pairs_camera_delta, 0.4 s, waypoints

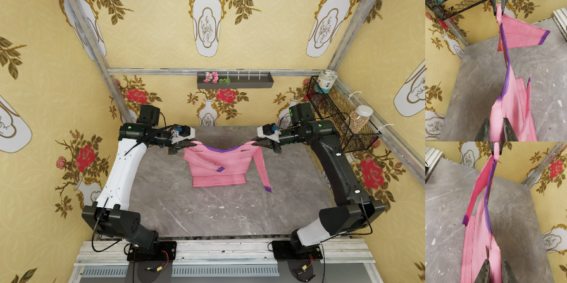R 163 3 675, -87 17 46, -2 -95 33, 11. L -74 4 672, 87 14 48, 3 95 -32, 12. Camera 877, 0 -64 -77

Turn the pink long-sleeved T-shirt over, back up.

R: position x=+2 y=+76 z=-133 rotation rx=-1.9 ry=+0.9 rz=-0.6 grip=-11 | L: position x=+4 y=+80 z=-134 rotation rx=+1.7 ry=-1.0 rz=-0.5 grip=-12
